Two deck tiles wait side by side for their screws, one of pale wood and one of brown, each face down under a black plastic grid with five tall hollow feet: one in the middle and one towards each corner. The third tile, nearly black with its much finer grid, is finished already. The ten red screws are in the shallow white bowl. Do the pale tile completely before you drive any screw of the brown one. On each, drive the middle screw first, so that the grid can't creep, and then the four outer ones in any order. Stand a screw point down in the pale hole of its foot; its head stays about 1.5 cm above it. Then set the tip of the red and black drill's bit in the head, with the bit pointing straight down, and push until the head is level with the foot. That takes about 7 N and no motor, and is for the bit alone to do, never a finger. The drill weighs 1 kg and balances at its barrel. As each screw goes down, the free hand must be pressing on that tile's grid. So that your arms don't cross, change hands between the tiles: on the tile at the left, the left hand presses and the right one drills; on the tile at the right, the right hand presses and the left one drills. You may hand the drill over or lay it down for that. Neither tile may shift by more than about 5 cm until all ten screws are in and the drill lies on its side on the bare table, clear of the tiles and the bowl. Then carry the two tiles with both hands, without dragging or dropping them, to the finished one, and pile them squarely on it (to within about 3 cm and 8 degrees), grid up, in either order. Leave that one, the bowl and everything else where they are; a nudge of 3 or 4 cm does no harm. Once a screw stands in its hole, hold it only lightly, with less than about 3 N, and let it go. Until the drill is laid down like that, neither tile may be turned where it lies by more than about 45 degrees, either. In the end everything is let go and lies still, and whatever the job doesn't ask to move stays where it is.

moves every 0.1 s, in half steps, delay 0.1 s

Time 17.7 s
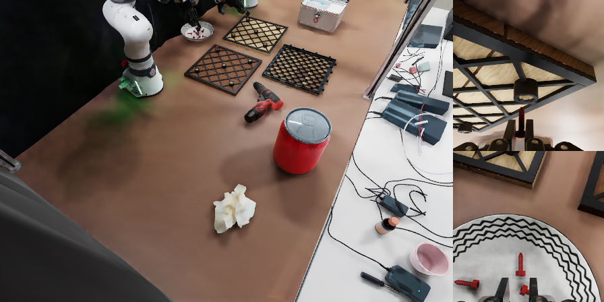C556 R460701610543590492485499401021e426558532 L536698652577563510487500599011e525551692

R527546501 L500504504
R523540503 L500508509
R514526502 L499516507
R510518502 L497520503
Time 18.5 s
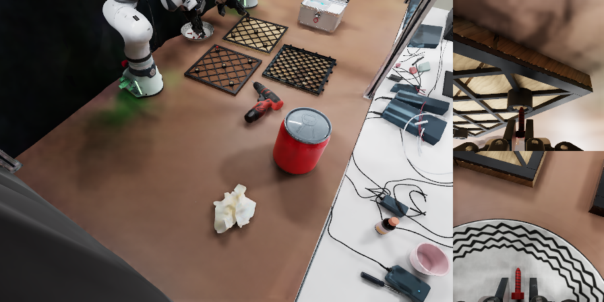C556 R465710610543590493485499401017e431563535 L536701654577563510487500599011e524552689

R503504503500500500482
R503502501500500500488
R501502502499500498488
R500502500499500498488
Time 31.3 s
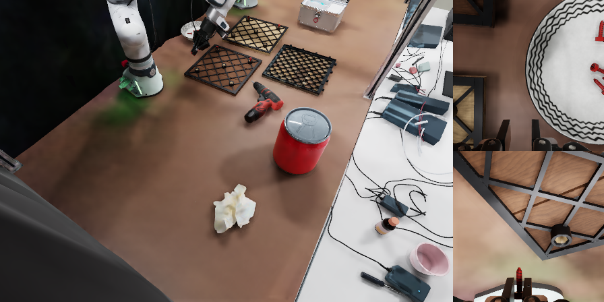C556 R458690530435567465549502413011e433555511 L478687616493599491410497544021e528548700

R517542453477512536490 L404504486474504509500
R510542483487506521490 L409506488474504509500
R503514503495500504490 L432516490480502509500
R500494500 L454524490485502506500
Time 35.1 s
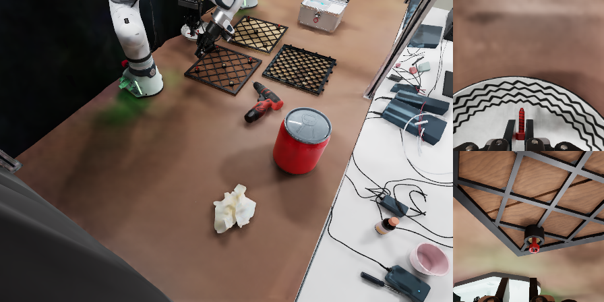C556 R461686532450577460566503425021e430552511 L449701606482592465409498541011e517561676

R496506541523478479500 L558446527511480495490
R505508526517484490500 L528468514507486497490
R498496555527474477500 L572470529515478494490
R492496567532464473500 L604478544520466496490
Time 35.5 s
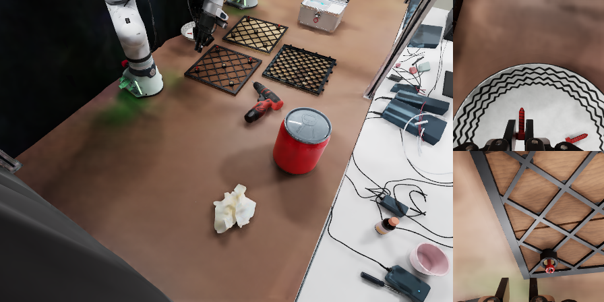C556 R461687540465587464577505437021e415547507 L459693609489594469404498528011e525553688

R499504592545456467500 L631484554526460495490
R488502586543454472500 L626478552527462497490
R498502595546452480500 L618484555534462498490
R499504597544450485500 L619486552540462502490
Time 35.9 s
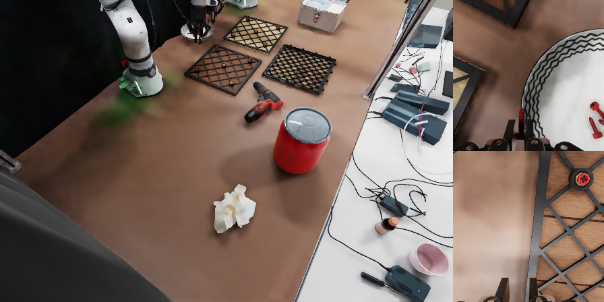C556 R462687560494599488595502469021e403545503 L486691620499599488400498497011e529547702

R494502601542448492500 L620488534547464508490
R497500602541446495500 L618490520550466515490
R499502607539444500500 L612494501553468520490
R500504614535440504500 L607498490554468522490
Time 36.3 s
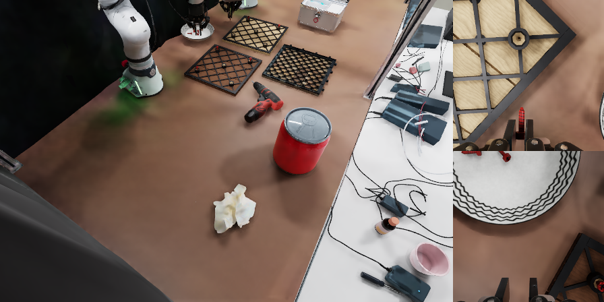C556 R461687581498599516600500510021e405546505 L511689625489597521405496470011e535548701

R499502621530438509500 L597498481553470525490
R499500623526438508500 L598498474552472528490
R496524609519440509500 L593500474552472529490
R494548596517444510500 L591504473552470529490
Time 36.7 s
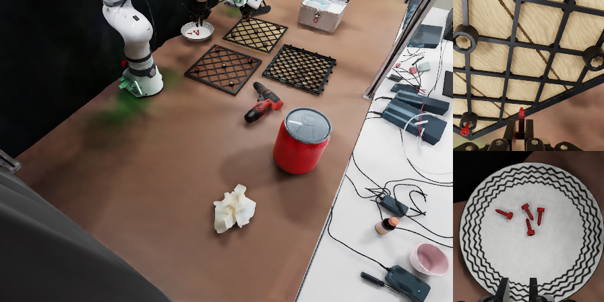C556 R460688604482594529585500553021e417550516 L532689622464579549416495447011e546557679

R496560556510464507500 L577520472550472530490
R502548523506484504500 L570528476548474529490
R498518501 L536536482532482523490
R496500502 L512536488517490514490
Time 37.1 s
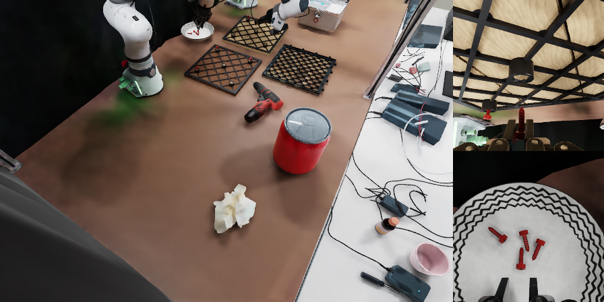C556 R459698611474592529574500567021e427555526 L547696618440551562428500431011e560575659

L492512497504498505490
L493496499
L499492498
L500494500
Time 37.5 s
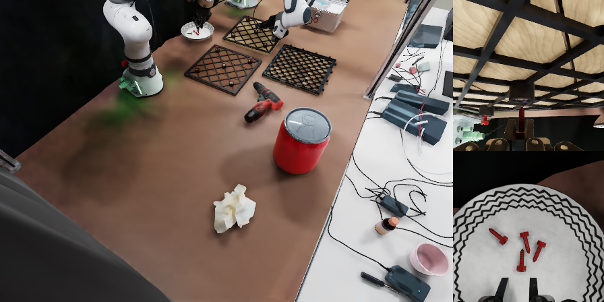C556 R459698612474592529574500567021e427556526 L546698617439549562428500430011e563581655

L498496501
L498496501
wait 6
R495510504 L501506502
R491518509499502498500 L499510503
R483536516 L500516500
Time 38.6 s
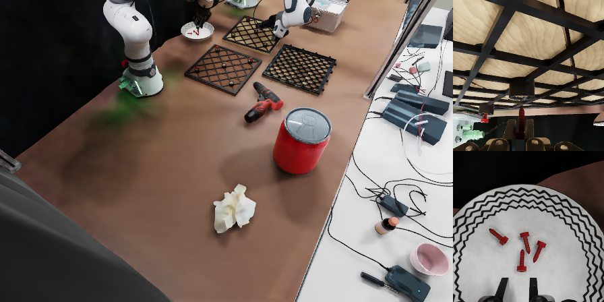C556 R458699612475592530574499567021e428556527 L546698618439549562429500430011e563581655

R481548521500504500500 L500518500
R483548521 L501514497
R491542519 L501510497
R493526514 L501506497
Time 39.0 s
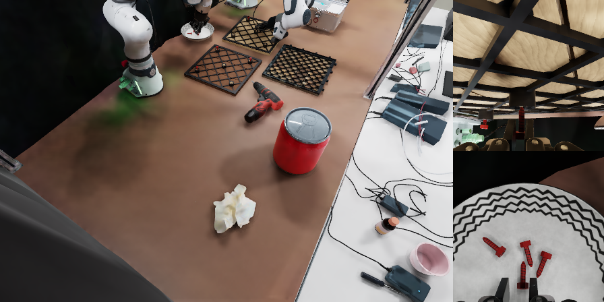C556 R455708615475592530576499565021e431560531 L546701617439549562429499430011e564582655

R496516511 L502504499
R500506504 L502504499500500500514
R500502504 L502502499500500500511
R499502503500500500478 L502502499500500500511
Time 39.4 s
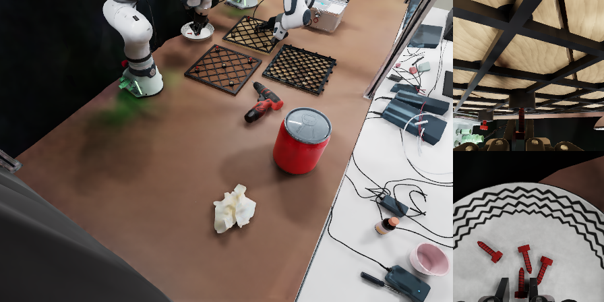C556 R454710616475592530576499565021e432561533 L546701618438548562429499430019e564582654

R499502503500500500478
R501502502500500500482 L500478500496508495500
R501502502500500500489 L498454501492514492500
R501478502497504499489 L479432512479530487500
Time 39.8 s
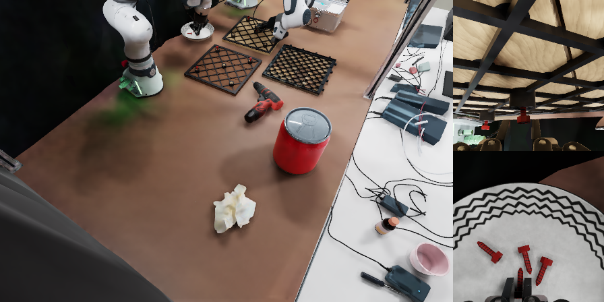C556 R454710616475592530576499565011e431560532 L546697617443552564425499433021e561578657

R500454500497508499489 L463430525472542486500
R507420471494518496490 L444454536467548484500
R512406438489528496490 L439474536466546487500
R521432399483534492490 L440494537463544490500
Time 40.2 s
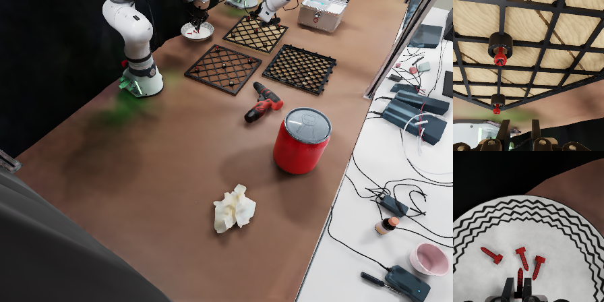C556 R456697612481594530584499555011e424555525 L536686621469570564408494462021e549562671

R522462387482536493490 L438496538463544490500
R527490377478536490490 L432496534462544493500
R532490379476536491490 L428498530463546496500
R530484380470538491490 L429504523464544503500
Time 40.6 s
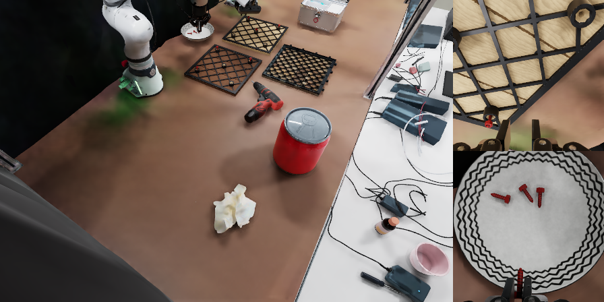C556 R462692589493598520595500530011e413548512 L521685627492587549400492497021e538551688

R529486378466538493490 L428504516464544507500
R534486380458536494490 L424504507464544514500
R537488381455536498490 L421504504465544515500
R551488392450536500490 L422506497468542521500
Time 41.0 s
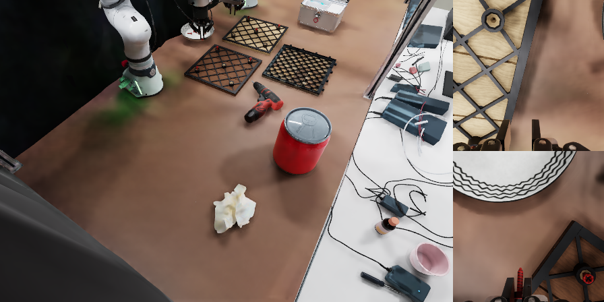C556 R468689564498600493600502503011e409546506 L505685629497596527406488533021e533547702

R560490404449534503490 L422508493468542523500
R571496418449532507490 L423508488470542526500
R576498425448532510490 L420508487470542526500
R581500431447532513490 L420506487473542527500
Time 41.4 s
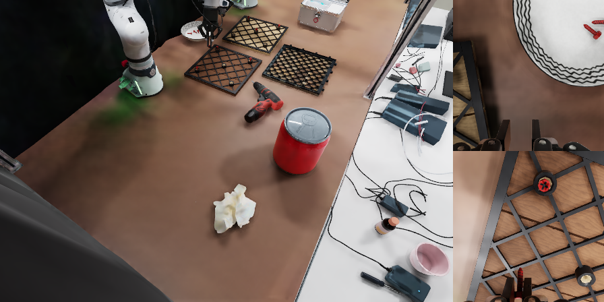C556 R481688545488591460597503477011e422551511 L488687626485599507424484564021e530546708

R580502438445530513490 L424506486473542527500
R571520449450528516490 L424508486475542528500
R563534455452528515490 L426512485475540528500
R537540475467518510490 L432512484476538526500
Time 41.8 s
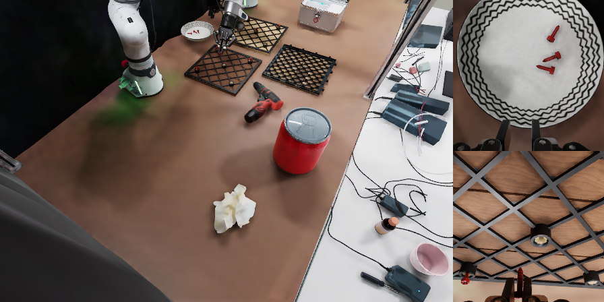C556 R494693534467569436590501456011e444563522 L473688623467594497451486586021e528547704

R518534492479508507490 L433512482476536526500
R501510502492502501490 L436518484478534525500
R501494497 L439524485480532524500
R505494496 L446532487482530523500
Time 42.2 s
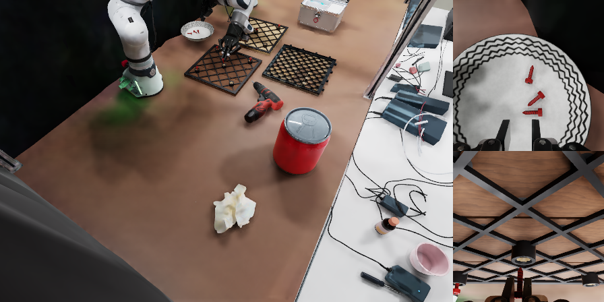C556 R496698534463563432588500452011e453573528 L458692620448585493480496598021e525551693

R502496495 L453536488486530522500
R500496496 L470536491492520517500
R501496497 L484536494496512511500
L495518498498506505500
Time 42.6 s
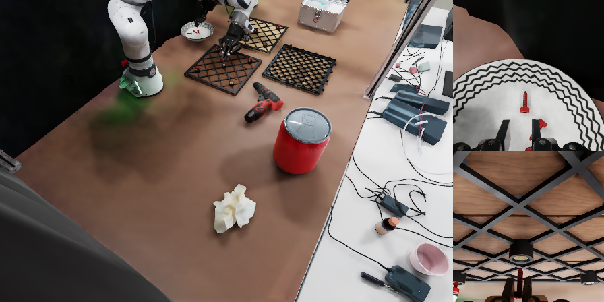C556 R496698533463562431588500452011e453573528 L453699619440580496494500600021e524554683

L498504501
L502496499
hold
hold
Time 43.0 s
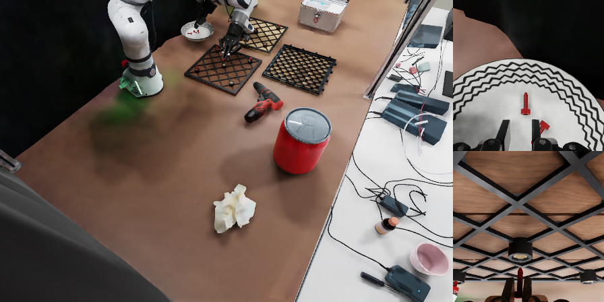C556 R496698533463562431588500452011e453573528 L452699619439579497494500600021e524556680

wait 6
L491506500
L484514498
R500506500 L470530496
R500512500 L462542493
R500520500 L463542495
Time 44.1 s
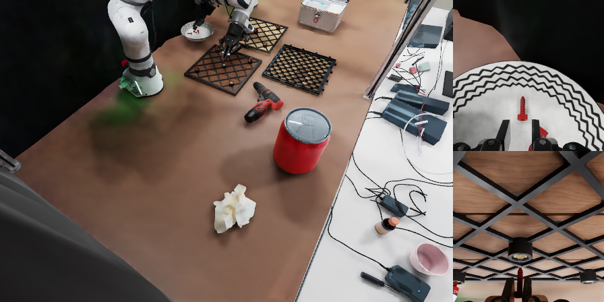C556 R496698533463562431588500452011e453574528 L448704619439579498495499600021e523559676

R500522500 L469534494
R502516499 L482522495
R503510501 L488516497
R503506501 L495508498
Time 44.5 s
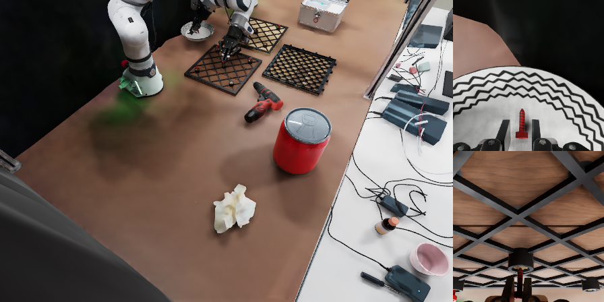C556 R496701533463562431588500452011e454575528 L443709619439579497495499600021e520563671

R503506501 L497502499
R503504501502500499514 L499502498499500498478
R503502501502500499511 L497502499499500498478
R500502500500500500510 L497502499499500498481
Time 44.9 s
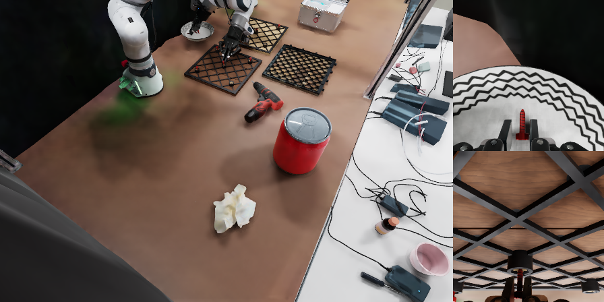C556 R496701533463563431588500452019e454575528 L443709618439579497495500600011e520563670

L497502499500500500489
R498480501500504500495 L500484500499498494489
R499458503502510499500 L503464501501498488489
R472430506505524498500 L515446504501498478490
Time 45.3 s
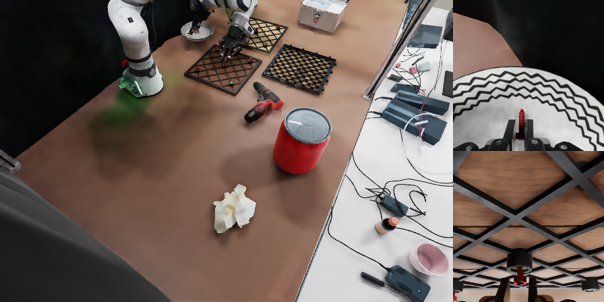C556 R496698533461563432587499450017e452572526 L443707618442581496494500600011e520561674

R445420509507534497500 L530444509503498472490
R413442512508538494500 L548454509503498466490
R400466516510540493500 L554458509504498465490
R392490522511540491500 L568466511505496463490
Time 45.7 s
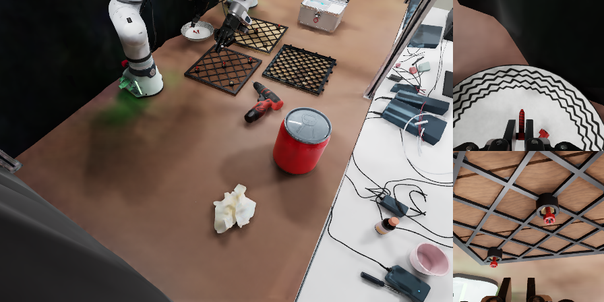C556 R482685536448568448570500429017e443562519 L450696619460592497492500600011e521554687

R395492524511540491500 L581472510506496460490
R405494546511542486500 L594484511505496456490
R412496563512546484500 L600488513504496455490
R431500581513546479500 L606492512504496455490
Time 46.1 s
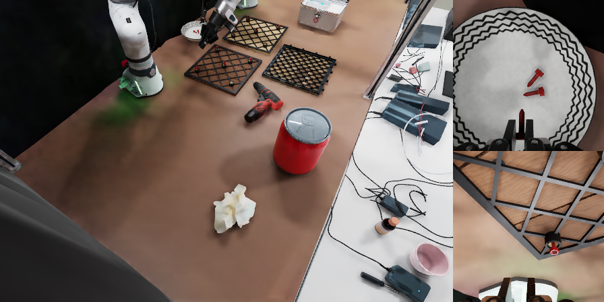C556 R463684544442576471545500411017e429553512 L468692622489599500489499599011e525549696

R443500589512544477500 L609490513505494456490
R461504600511542475500 L610490511503494457490
R469506603509540476500 L610490511504496459490
R476506605508538474500 L610490511505496461490
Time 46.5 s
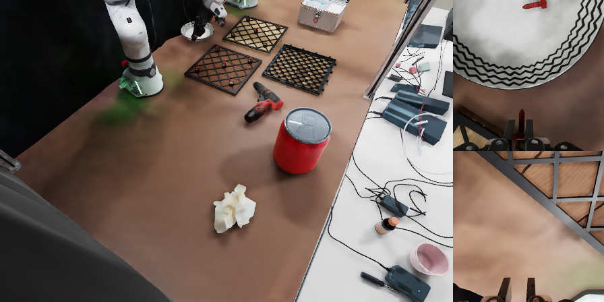C556 R454684564450587494515502401017e417548509 L491691625519598503486499599011e528548699

R479506606508538473500 L610488511505496463490
R479504606504538470500 L611488508504496465490
R480506603502538471500 L608488507503494468490
R482506602502536469500 L607492490504494470490
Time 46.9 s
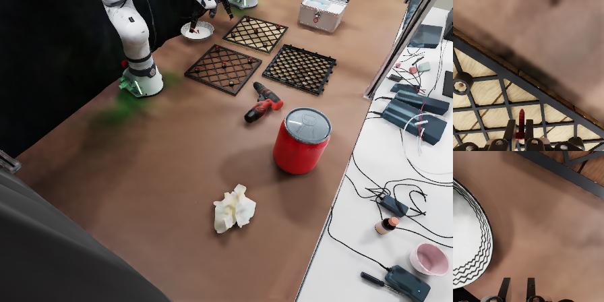C556 R450685586470595508489505401017e410547509 L513689627543590508482500598011e529548698

R484506597499536468500 L605492476504496470490
R488506586497534469500 L594496450506496473490
R490508581495530469500 L585496436507494475490
R495510572494528472500 L573496418506494478490
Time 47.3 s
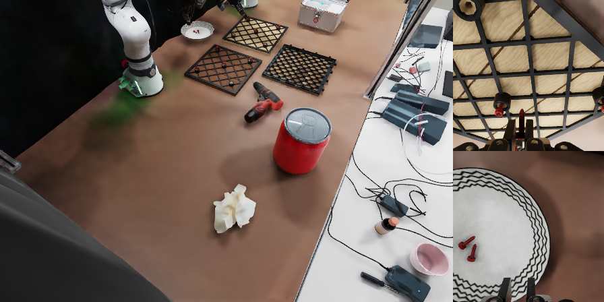C556 R447685604494599511467509406017e409548513 L533688619559580514478500597011e529551691

R495512568492526473500 L563498411505496481490
R498508545496518482500 L532500444502498490490
R499512542496518482500 L532498444503496492490
R499516546495524478500 L541494429503496488490
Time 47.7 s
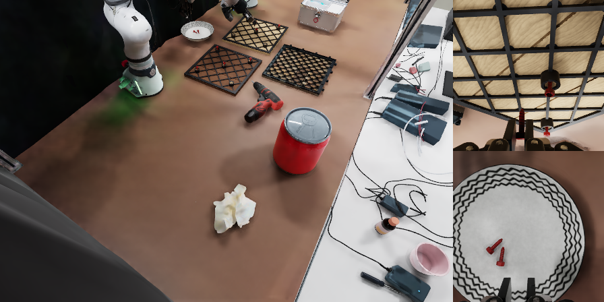C556 R446687614510599508454511412017e414551521 L542688606565574517475500597011e527558677

R495534559492526471500 L556502399504496485490
R500546555490526472500 L554516400506496484490
R509544531494518481500 L542528416504496485490
R508534514497510488500 L539534424503494488490
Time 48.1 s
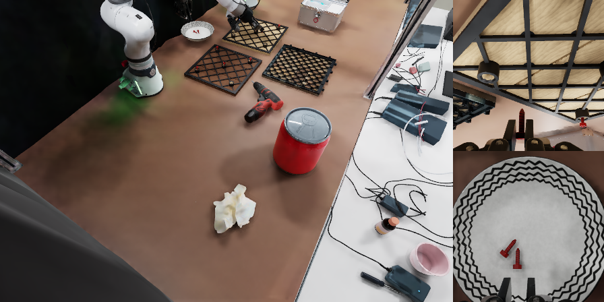C556 R444695624528596498442515420017e419555531 L553690587572566521472500596011e526567664

R508514499498504496500 L522544455503496492490
R504504500 L510538483
L497512499
hold
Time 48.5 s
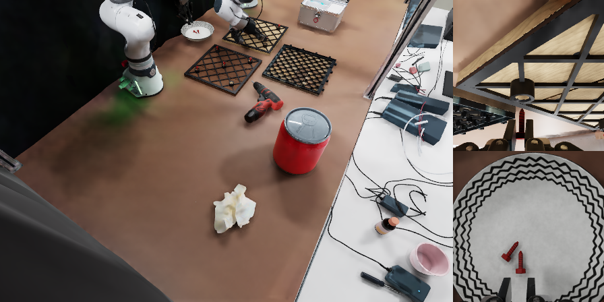C556 R445697624530595497441516421017e420558535 L556698581574563524470500595011e524576656

L502496499
hold
hold
hold
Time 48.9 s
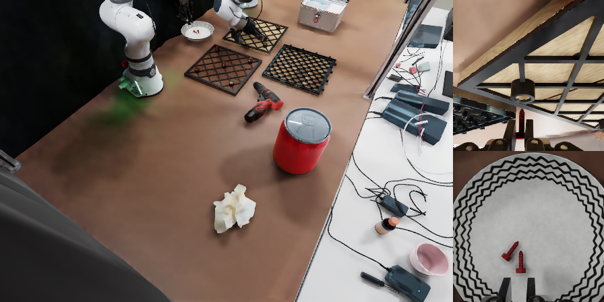C556 R445697624530595497441516421017e420558535 L556697581574563523470500595011e524576656

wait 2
R505510498 L501506502
R509520496 L501512502
R518538496 L500518500
R522548499 L499520498
R520548500502498499500 L500516496
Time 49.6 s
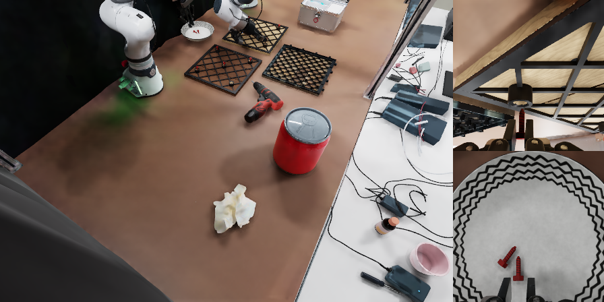C556 R448704623529596496441515421017e423560538 L556700582574563523470500595011e524577655

R516540502 L500510496
R510524502 L500506496
R505514502e490506513
R503506503e484500509 L501502497498500501514
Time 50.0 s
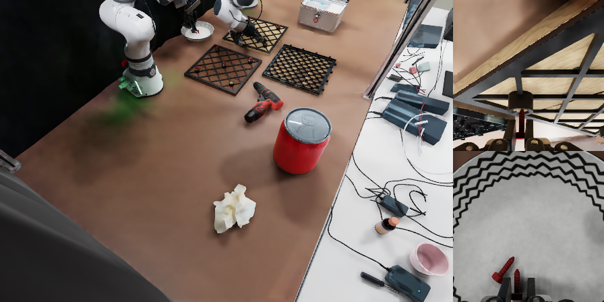C556 R450710623530595497442516420017e425564541 L556701582574563523470500595011e524578655

L501502497498500501511
R500498500502500499482 L502502499500500500511
R502498499502500499482
R500498500502500499486 L498480501500496500500
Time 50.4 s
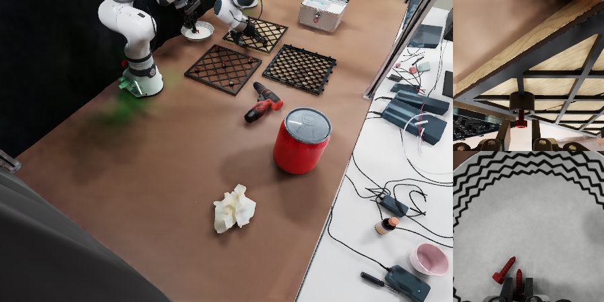C556 R450710623530595498442516420011e423564542 L556701581574563523470500595021e524577655

R499498498500500500488 L499458503500490500500
R501474497500496500488 L488432527498480505500
R501452497500492500488 L477428552497472508500
R507426466502482505490 L467446580493468510500
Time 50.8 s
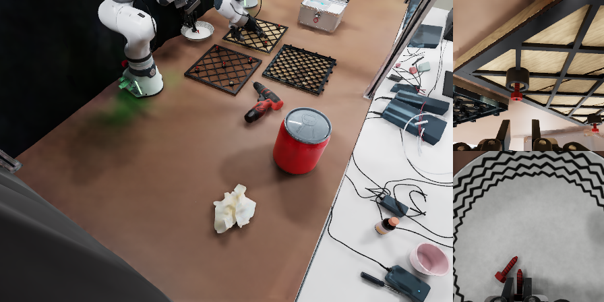C556 R451706623530595499444517419011e422561537 L554690586569565531458501591021e526572659

R514420437501474508490 L462466591493468510500
R523442404504472514490 L460490598494468511500
R523462398504472514490 L460492598494470511500
R517486401502472514490 L460494597491470510500
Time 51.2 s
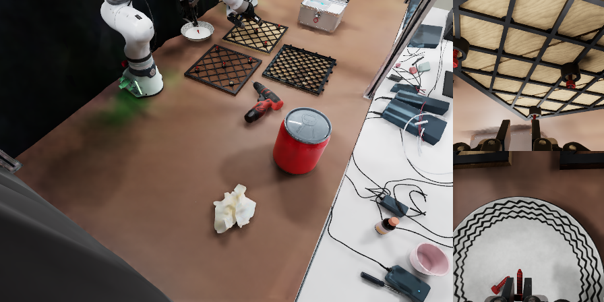C556 R455693607523597506460515409011e416551522 L546685605556571543438502579021e528562670

R522488405503474512490 L456496598490470511500
R520490412503476512490 L452496593490468511500
R519492415504478514490 L447498589490468511500
R520494417502478514490 L431500576486466513500
